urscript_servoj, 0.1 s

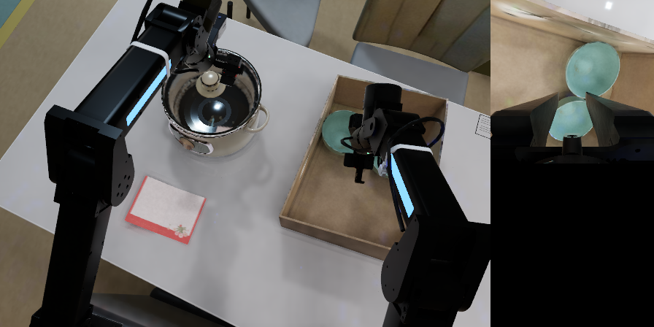R joints 13 140 113 -42 4 91, 535 -140 142, 29 4 -96, 95 14 29, 37. L joints -3 140 127 -52 2 -1, 569 211 234, 37 -1 -93, 5 100 1, 75. Camera 147 -7 919, 33 11 -94, 31 -95 0
servoj([0.2317, 2.4517, 1.9672, -0.7262, 0.0722, 1.5888]) # right
rq_move(142) # right
servoj([-0.0542, 2.4493, 2.2155, -0.9156, 0.0381, -0.0139]) # left
rq_move(27) # left

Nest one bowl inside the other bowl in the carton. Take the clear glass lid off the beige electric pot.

servoj([0.2278, 2.5028, 2.0019, -0.7372, 0.0766, 1.5940]) # right
rq_move(144) # right
servoj([-0.0536, 2.4674, 2.2245, -0.9260, 0.0479, -0.0159]) # left
rq_move(29) # left
